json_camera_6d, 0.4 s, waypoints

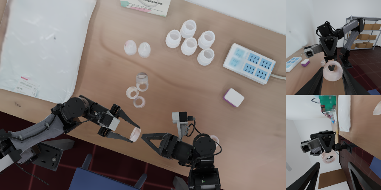R 16 131 1175, -92 -34 22, 15 22 96, 71. L -31 114 1167, 88 47 -8, -47 88 -9, 44. Camera 1412, 0 -9 -100
{"right": {"position": [0.016, 0.131, 1.175], "rotation": [0.375, -0.915, 0.150, 0.148, 0.219, 0.964], "gripper": 0.071}, "left": {"position": [-0.031, 0.114, 1.167], "rotation": [-0.031, -0.118, -0.993, -0.474, 0.876, -0.089], "gripper": 0.044}}

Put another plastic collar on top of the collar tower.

{"right": {"position": [-0.002, 0.123, 1.146], "rotation": [0.390, -0.916, 0.092, 0.013, 0.106, 0.994], "gripper": 0.072}, "left": {"position": [-0.030, 0.114, 1.146], "rotation": [-0.169, -0.176, -0.970, -0.422, 0.902, -0.090], "gripper": 0.033}}
